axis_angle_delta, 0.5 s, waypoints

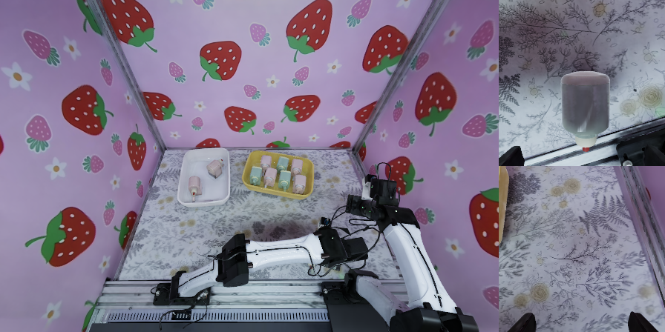R 266 -362 193, 59 -18 -79, -26 -96 2, 69. L 106 -174 135, 30 -11 -95, -32 -95 0, 88. Camera -115 57 889, 64 0 -77, 0 -100 -1

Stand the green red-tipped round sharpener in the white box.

right position: -1.1 -0.1 -0.4; rotation: 0.32 0.31 0.90 1.8; gripper: 7.0
left position: 0.1 -0.1 -1.0; rotation: 0.67 -0.45 0.60 1.7; gripper: 9.0
